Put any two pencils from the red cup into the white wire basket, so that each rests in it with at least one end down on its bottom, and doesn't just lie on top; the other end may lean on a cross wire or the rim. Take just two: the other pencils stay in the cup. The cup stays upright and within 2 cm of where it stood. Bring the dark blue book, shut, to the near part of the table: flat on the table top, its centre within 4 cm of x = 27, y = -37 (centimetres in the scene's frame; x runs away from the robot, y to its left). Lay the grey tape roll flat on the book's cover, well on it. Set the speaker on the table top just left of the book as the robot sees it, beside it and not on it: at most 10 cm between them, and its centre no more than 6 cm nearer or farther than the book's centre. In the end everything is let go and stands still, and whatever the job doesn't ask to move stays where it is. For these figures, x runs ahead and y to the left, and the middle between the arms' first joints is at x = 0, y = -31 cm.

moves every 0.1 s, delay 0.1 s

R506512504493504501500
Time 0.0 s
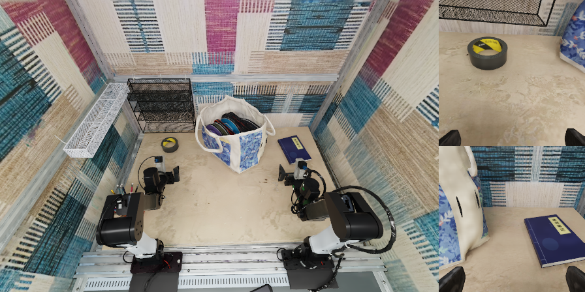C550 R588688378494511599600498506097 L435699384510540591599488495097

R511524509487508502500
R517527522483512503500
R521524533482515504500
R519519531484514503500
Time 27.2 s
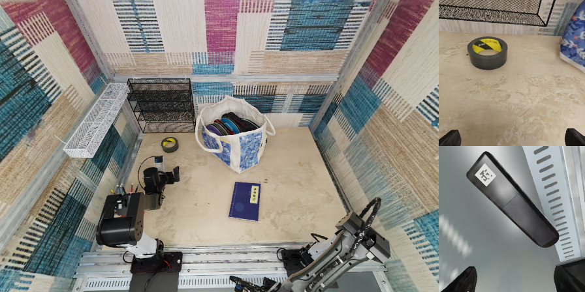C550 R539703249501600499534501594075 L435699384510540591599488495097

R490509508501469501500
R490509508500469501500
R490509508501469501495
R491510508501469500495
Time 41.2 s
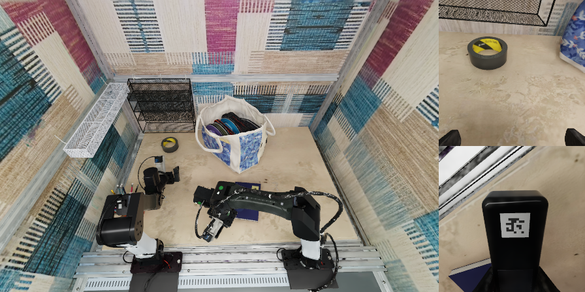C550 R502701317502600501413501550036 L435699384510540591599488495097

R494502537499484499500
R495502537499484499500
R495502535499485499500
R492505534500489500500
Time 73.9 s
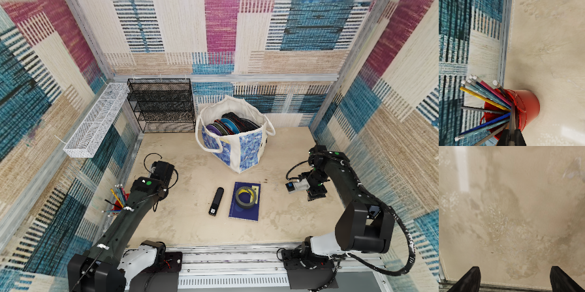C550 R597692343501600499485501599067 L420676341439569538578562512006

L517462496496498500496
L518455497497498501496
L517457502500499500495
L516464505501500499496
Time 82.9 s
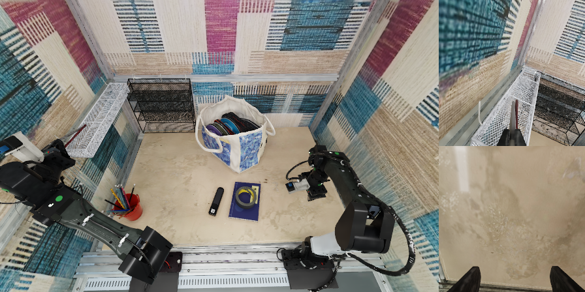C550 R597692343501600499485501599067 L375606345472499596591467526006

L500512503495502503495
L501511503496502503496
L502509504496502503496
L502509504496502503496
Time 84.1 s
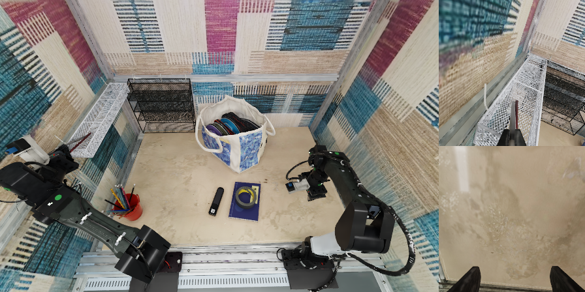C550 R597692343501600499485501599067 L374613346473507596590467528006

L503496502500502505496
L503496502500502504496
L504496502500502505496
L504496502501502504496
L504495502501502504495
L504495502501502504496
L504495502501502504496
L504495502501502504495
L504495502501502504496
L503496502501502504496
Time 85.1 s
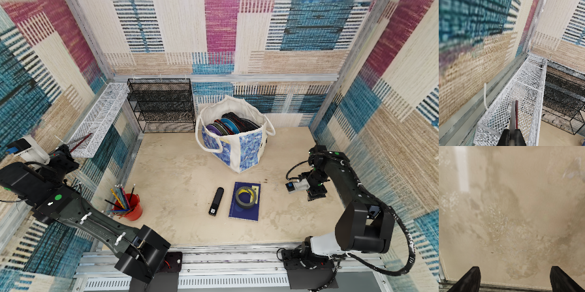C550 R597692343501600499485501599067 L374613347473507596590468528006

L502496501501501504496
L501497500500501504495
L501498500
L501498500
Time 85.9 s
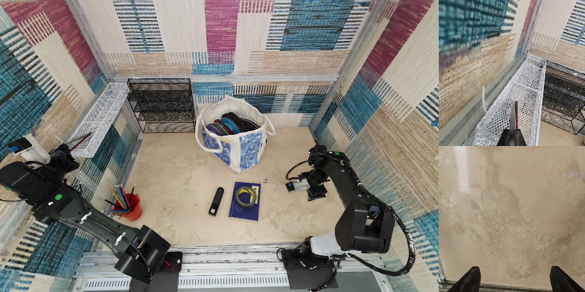C550 R597692343501600499485501599067 L375613347473507596591470527006

L501498500
L502498500
L501498500
L501498500
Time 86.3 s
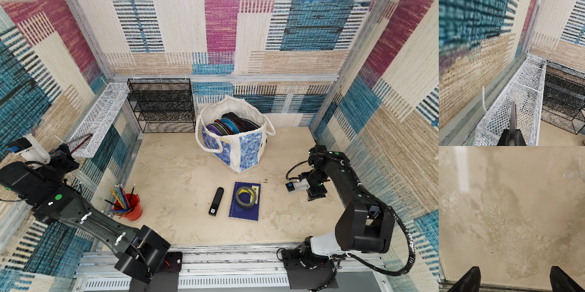C550 R597692343501600499485501599067 L375613347473507596592470527006

hold
L501498500
L501498500
hold
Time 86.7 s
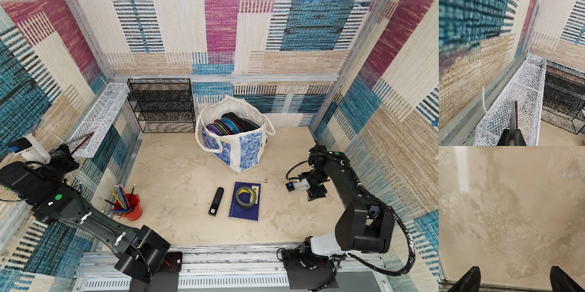C550 R597692343501600499485501599067 L375613347473507596592471527006

hold
hold
hold
hold
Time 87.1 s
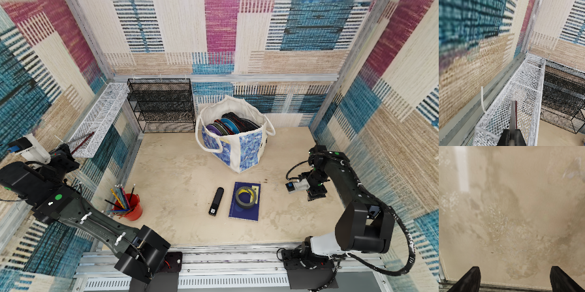C550 R597692343501600499485501599067 L375613347474506596592471527006

hold
L497498500502499499496
L494497500503498498495
L493500500503497497496
L493505501502497496496
L494507501501498495496
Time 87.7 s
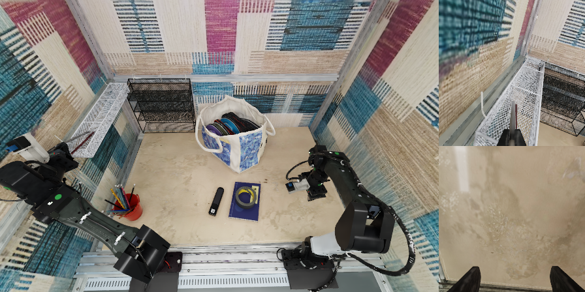C550 R597692343501600499485501599067 L374611347474504596592472526006

L494509500500498495496
L494510500500498495496
L495510500500498495496
L496509500500498495521
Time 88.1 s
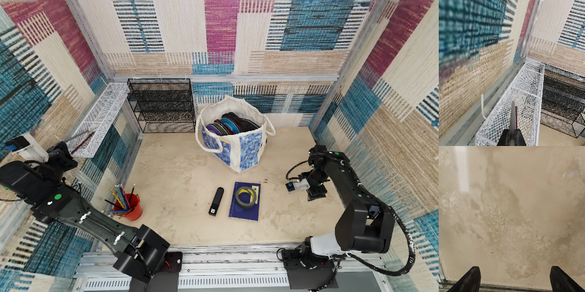C550 R597692343501600499485501599067 L374610347474503596592472526006

L496510500499498495521
L496510500499498495516
L496510500499498495500
L496510500499498495500
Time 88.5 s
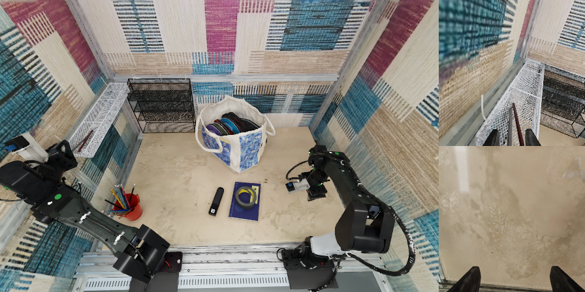C550 R597692343501600499485501599067 L374610347474503596592472526025

L495510499499498495500
L499510496499500493500
L504511493498501491500
L507498485499500494505
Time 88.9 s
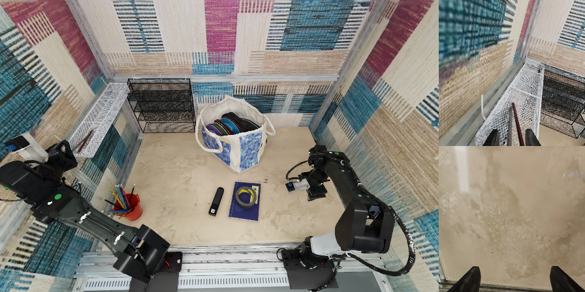C550 R597692343501600499485501599067 L374610347474503597592471526025

L509484476500498497505
L518468476502498504518
L528459481504499508515
L529468489503501507514
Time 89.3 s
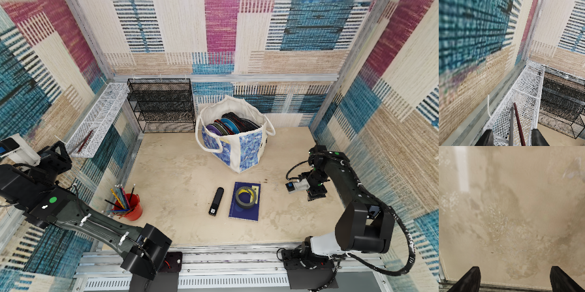C550 R597692343501600499485501599067 L376604342472502596592473527040

L522479492502501504506
L510494496
L503504498500500497500
L500506498499499496500
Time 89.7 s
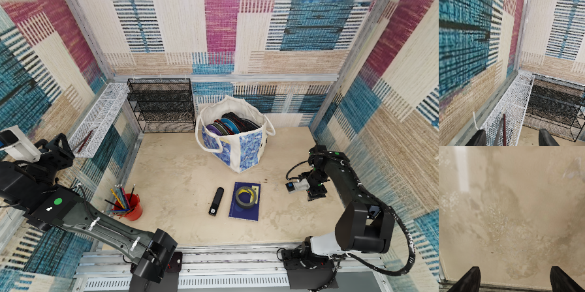C550 R597692343501600499485501599067 L382595340474496596595481525050

L500506498499499496500
L500506498499499496500
L500506498499499496500
L500506498499499496500
L500506498500499496500
L500505498500499497500
L500504498
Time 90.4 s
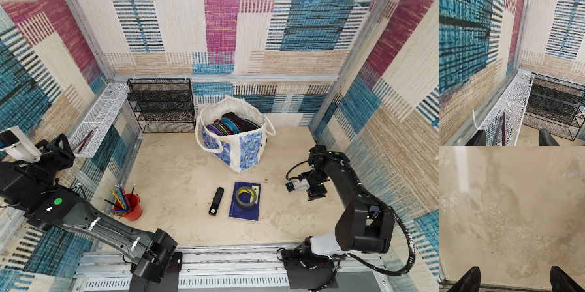C550 R597692343501600499485501599067 L382596340474496597595480525050

L499504499500499497500
L498505499500499497500
L498505499500499497500
L498505499500499497500
L498505499500499497500
L498505499500499497500
L498505499500499497500
L498504499
L499503499
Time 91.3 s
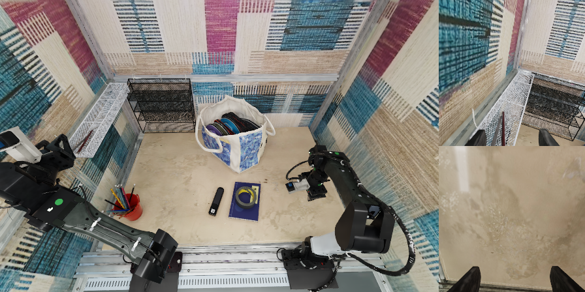C550 R597692343501600499485501599067 L383596339474497597595479525050

hold
hold
hold
hold
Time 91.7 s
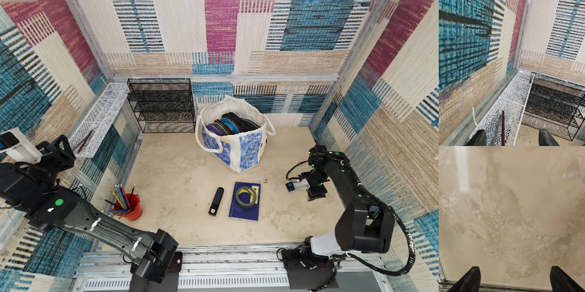C550 R597692343501600499485501599067 L383597339474497596594478525050

hold
hold
hold
hold
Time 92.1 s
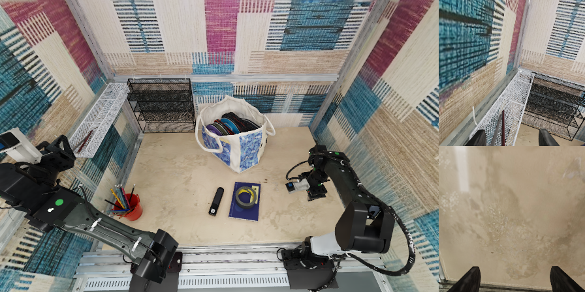C550 R597692343501600499485501599067 L383597339474497596594478525050

hold
hold
hold
hold
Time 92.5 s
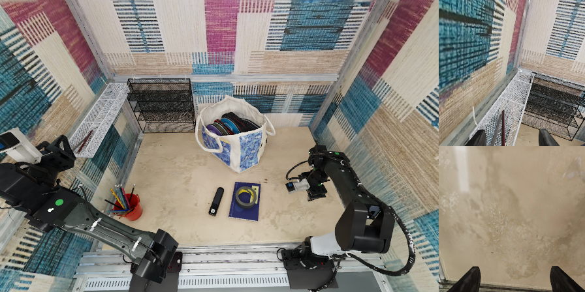C550 R597692343501600499485501599067 L383597339474497596594478525050

hold
hold
hold
hold
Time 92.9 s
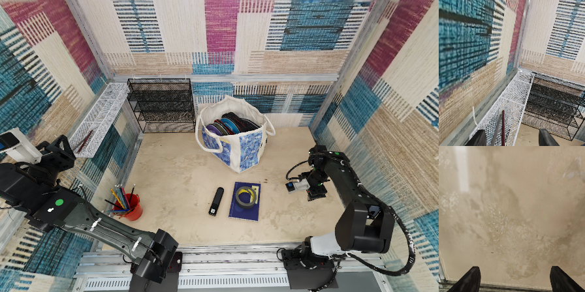C550 R597692343501600499485501599067 L383597339474497596594478525050

done
